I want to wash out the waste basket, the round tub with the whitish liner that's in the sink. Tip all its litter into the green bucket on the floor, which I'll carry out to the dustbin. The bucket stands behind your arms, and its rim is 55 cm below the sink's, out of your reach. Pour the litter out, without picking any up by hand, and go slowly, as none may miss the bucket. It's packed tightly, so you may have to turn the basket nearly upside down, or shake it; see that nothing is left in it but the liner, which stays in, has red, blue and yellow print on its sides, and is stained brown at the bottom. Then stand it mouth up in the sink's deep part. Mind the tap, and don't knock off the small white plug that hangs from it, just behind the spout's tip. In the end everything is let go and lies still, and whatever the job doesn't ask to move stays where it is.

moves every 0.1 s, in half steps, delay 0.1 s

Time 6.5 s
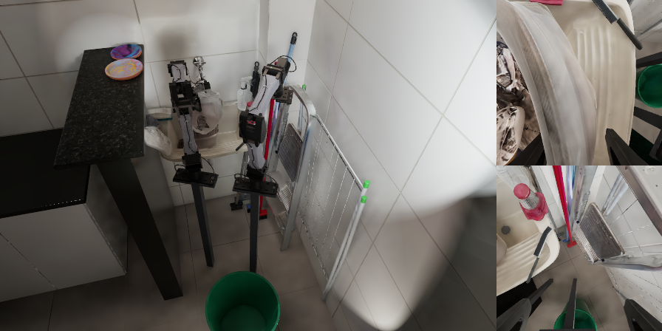C546 R531726564512588546598499478092 L435758596543590502528489405056

L500500500498500499460
L501500498498500499464
L499500496496500499481
L500498494498500499482
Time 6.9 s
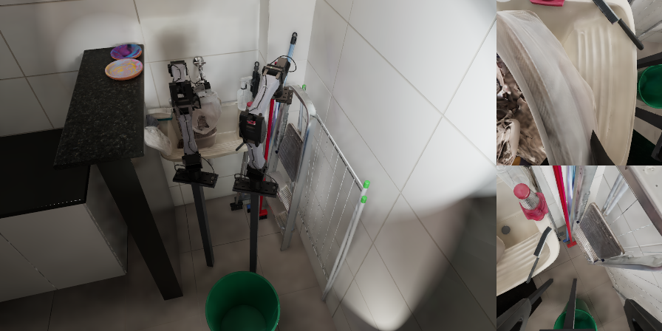C546 R531726564512588546598499478092 L435758596544590503527490404018

L502498494498500499482
L502498494
L502500494
L502500494
L502498494
L502498494
L501498496
L501500496
L501500496
L501500496
L501498496
L501500496
L501500496
L501500496
R501506490498502501500 L500496492
R502514478498506501500 L501494490
R505534447491514504500 L503488482
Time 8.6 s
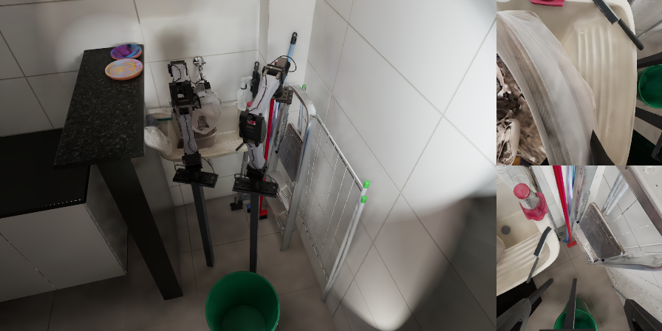C546 R531727564511588546598499478092 L435758596544590503527490404018

R507548419488522505500 L507480475496500501490
R510556393486530506500 L518466472497496495490
R510566378484536506500 L530452469496490491490
R510578370479540507500 L544440469496484486490
